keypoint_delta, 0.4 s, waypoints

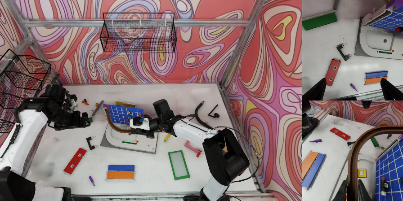R -83 713 403, -90 44 -2, -12 -21 97, 15. L -326 662 403, 18 95 27, 98 -19 0, 86. Camera 872, 0 77 64, 100 0 0

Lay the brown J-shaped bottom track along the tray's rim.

R436552469526542535536555506 L500500500500500499500500500
